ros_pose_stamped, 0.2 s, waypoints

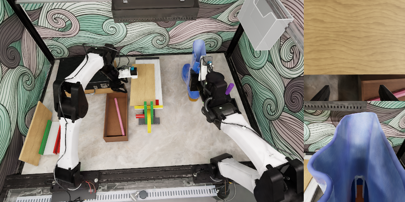R 368 -240 276, 97 2 -22, 3 -100 2, 50. L 439 90 95, -5 -45 -89, -100 3 4, 65. Camera -124 -23 853, 52 -2 -85, -5 -100 -1
right_pose: {position: {x: 0.3681, y: -0.2398, z: 0.2760}, orientation: {x: -0.782, y: -0.017, z: -0.624, w: 0.001}}
right_gripper: {position: 0.0504}
left_pose: {position: {x: 0.4391, y: 0.0898, z: 0.0955}, orientation: {x: 0.681, y: -0.694, z: 0.146, w: 0.181}}
left_gripper: {position: 0.0652}

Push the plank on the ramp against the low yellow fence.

right_pose: {position: {x: 0.3693, y: -0.2395, z: 0.2856}, orientation: {x: -0.769, y: -0.012, z: -0.639, w: 0.007}}
right_gripper: {position: 0.0117}
left_pose: {position: {x: 0.4394, y: 0.0794, z: 0.1051}, orientation: {x: 0.679, y: -0.696, z: 0.156, w: 0.175}}
left_gripper: {position: 0.0653}
